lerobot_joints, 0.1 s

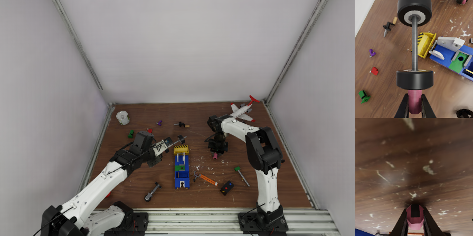R joints 22 122 89 -66 -8 37, 321 -144 17, -21 6 -98, -26 -97 0, 22. L joints -29 62 49 -37 2 35, 269 153 167, 54 -34 -77, -80 -50 -34, 17. Camera -110 37 879, 64 3 -77, 1 -100 -4
{"right_j1.pos": 22.5, "right_j2.pos": 122.1, "right_j3.pos": 89.5, "right_j4.pos": -66.2, "right_j5.pos": -7.6, "right_j6.pos": 36.9, "right_grip.pos": 24, "left_j1.pos": -29.1, "left_j2.pos": 62.4, "left_j3.pos": 49.5, "left_j4.pos": -37.0, "left_j5.pos": 2.2, "left_j6.pos": 34.7, "left_grip.pos": 18}

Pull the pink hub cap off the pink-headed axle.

{"right_j1.pos": 22.5, "right_j2.pos": 122.1, "right_j3.pos": 89.4, "right_j4.pos": -66.1, "right_j5.pos": -7.6, "right_j6.pos": 36.9, "right_grip.pos": 49, "left_j1.pos": -29.1, "left_j2.pos": 62.4, "left_j3.pos": 49.5, "left_j4.pos": -37.0, "left_j5.pos": 2.2, "left_j6.pos": 34.7, "left_grip.pos": 0}
